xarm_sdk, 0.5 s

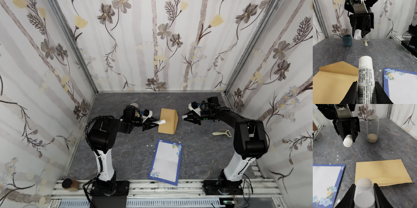R 370 -135 160, 14 91 -38, 98 -18 -7, 24. L 345 51 133, 0 -99 -13, -100 0 2, 24. Camera -132 57 900, 64 0 -77, -1 -100 0
right.set_servo_cartesian([369.9, -135.3, 159.5, -169.3, -66.9, 69.6])
right.set_gripper_position(239)
left.set_servo_cartesian([345.3, 51.2, 133.4, 172.4, -82.3, -82.2])
left.set_gripper_position(240)

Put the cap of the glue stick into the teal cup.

right.set_servo_cartesian([411.4, -293.0, 147.4, -173.9, -26.8, 54.6])
right.set_gripper_position(0)
left.set_servo_cartesian([343.5, 52.1, 133.6, 179.5, -82.3, -89.0])
left.set_gripper_position(0)
